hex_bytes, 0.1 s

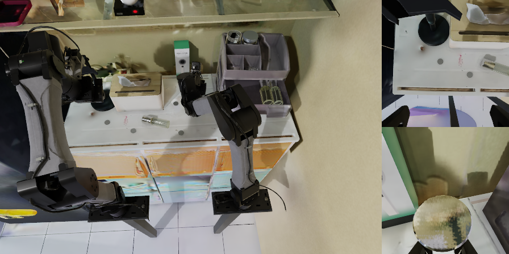R 30 724 687, 19 35 92, 98 -1 -20, 33. L -317 529 433, -1 89 45, 100 -3 8, 92. Camera 779, 0 85 52, 100 0 0

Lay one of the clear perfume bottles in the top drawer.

802801806800800800B4A800800800800800800000
